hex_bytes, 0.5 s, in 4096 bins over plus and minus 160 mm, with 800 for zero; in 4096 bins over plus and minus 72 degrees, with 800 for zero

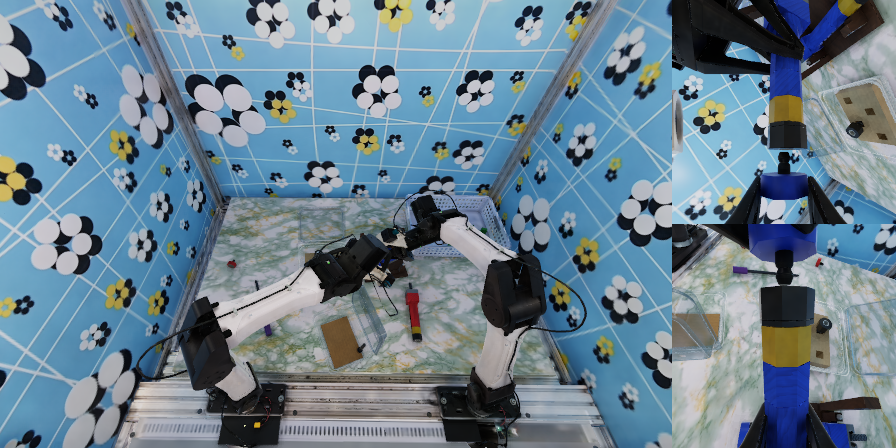R 128 722 481, -83 55 -6, -20 -20 96, 26. L 50 647 444, 12 58 81, -51 74 -45, 29. Camera 896, 0 77 64, 100 0 0

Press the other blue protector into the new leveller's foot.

800800800800800800FEC80780280A8008007FFFFF
